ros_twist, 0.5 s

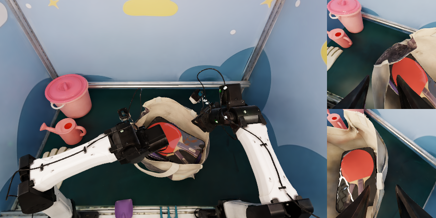R 314 -205 294, 53 43 -73, 70 -71 9, 55. L 249 56 279, 73 18 -65, 31 -94 9, 59. Camera -120 -51 879, 63 -2 -77, -2 -100 1

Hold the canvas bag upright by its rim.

right_twist: {linear: {x: -0.002, y: 0.001, z: 0.000}, angular: {x: 0.00, y: -0.01, z: 0.00}}
right_gripper: {position: 0.022}
left_twist: {linear: {x: 0.001, y: -0.002, z: 0.000}, angular: {x: -0.01, y: 0.00, z: 0.01}}
left_gripper: {position: 0.026}
